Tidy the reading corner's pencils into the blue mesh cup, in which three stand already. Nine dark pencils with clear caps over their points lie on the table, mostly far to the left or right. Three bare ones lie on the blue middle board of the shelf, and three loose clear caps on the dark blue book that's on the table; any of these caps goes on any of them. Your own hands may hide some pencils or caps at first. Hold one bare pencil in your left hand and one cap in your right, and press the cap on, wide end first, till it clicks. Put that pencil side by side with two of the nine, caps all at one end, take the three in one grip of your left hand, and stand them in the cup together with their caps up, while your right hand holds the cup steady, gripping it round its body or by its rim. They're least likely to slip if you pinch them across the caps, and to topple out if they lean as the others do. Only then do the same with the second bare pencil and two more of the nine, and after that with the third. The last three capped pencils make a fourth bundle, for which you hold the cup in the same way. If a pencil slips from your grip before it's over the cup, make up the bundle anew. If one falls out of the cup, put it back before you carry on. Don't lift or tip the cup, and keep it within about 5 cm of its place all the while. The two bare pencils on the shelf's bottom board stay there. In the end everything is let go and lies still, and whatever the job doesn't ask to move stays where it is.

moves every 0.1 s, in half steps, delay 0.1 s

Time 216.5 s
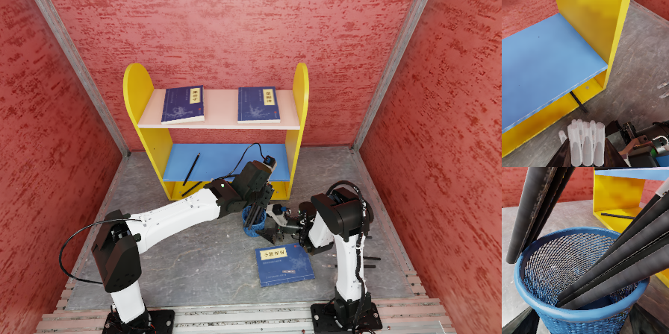C549 R505703358404519522523502597079 L512661369538564567584505447029

L519390525530500469500
L519388525530500469500
L519388525530500469500
L519390525530500469500
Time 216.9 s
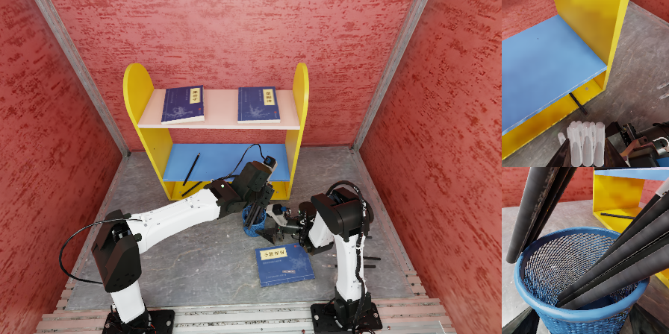C549 R505703359404519522523502597079 L512662370539563567584506446029

L517398523528498471500
L517420517521500475500
L515448511513500483500
L512474509509500490500
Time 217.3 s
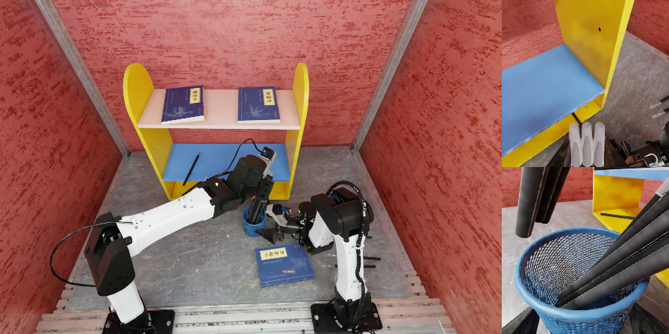C549 R505703359404519522523502597079 L514651372545552573584502446029

L508488504
L506494502
hold
hold
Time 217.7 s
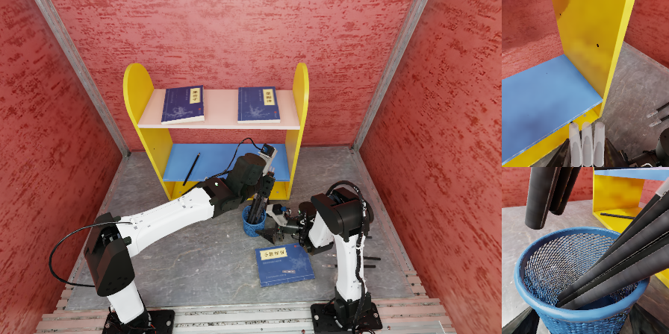C549 R505703359404519522523502597079 L515648373547548574584501446029

L500504498
L500506498
L500508498
L502508498
L502506498
L500506498
L500506500
L500506500
L498524500502500498500
L494542500508500496500
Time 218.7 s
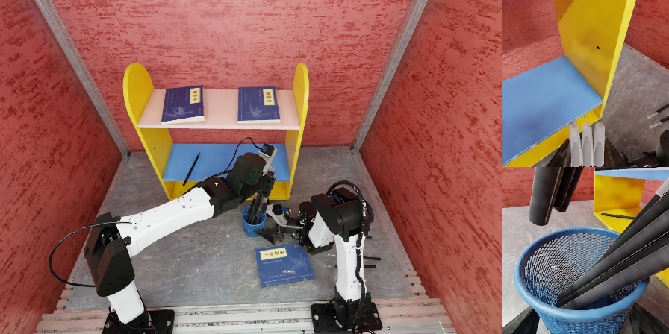C549 R505703358404518522522502597079 L515647373547547575585501447029

L494566498506500496500
L492576494
L494554492506500494500
L497542490508500492500
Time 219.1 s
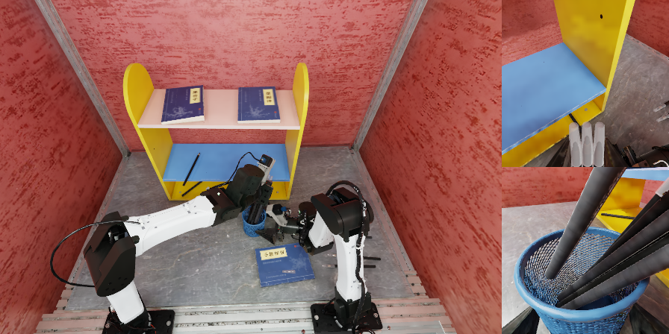C549 R505703358404518522522502597079 L514659373546548575585502447029

L496524492506500492500
L495522490506500494500
L497520486506500494500
L493526484
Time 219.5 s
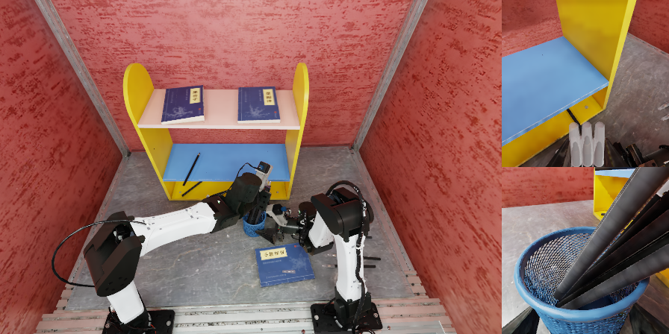C549 R505703358404518522522502597079 L513664372546546576585501447029

L493520486
L495512488
L493512488
L493518486
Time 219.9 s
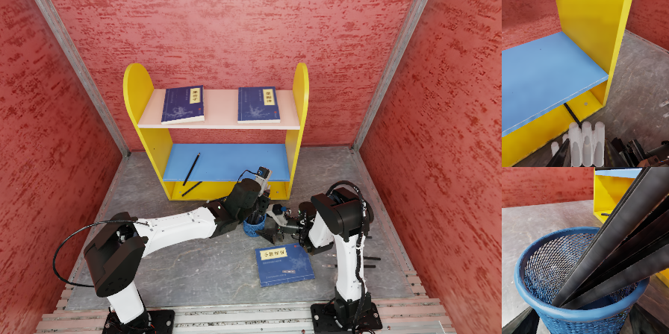C549 R505703358404518522522502597079 L512668371546545576585502447029

L493524486
L493526486
L491524488
L491520489
